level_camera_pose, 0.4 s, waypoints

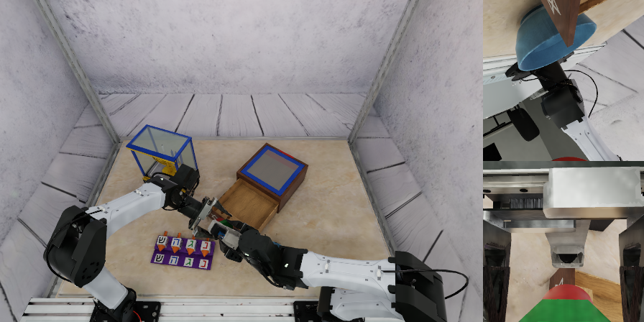R -51 701 333, -63 37 68, 52 -45 73, 47. L -64 724 355, 83 48 -30, 53 -47 70, 79. Camera 879, 0 76 65, 100 0 0
R487675333437537568552455573047 L484681339583548470553453570079

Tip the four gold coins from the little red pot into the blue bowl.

R487675333437537568553456573003 L484681339583548470553452570080
